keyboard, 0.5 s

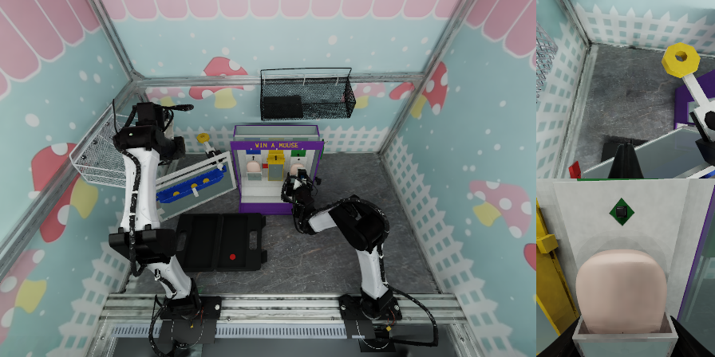R 120 742 604, 0 1 100, 100 4 0, 66. L -319 539 546, -8 79 61, 99 1 13, 0. Camera 881, 0 78 62, 100 1 0

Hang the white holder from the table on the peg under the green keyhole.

R> d1 w12 x16 L> f38 s2 k3 l1
